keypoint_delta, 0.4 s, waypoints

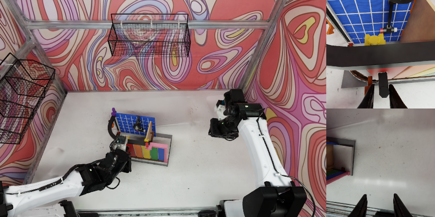R 213 652 403, -18 94 29, 98 19 -1, 36. L -167 758 364, 17 61 77, 97 1 -22, 20. Camera 872, 0 77 64, 100 0 0

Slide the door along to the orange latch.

R500500500496499500504501500 L499499504502498501511500500
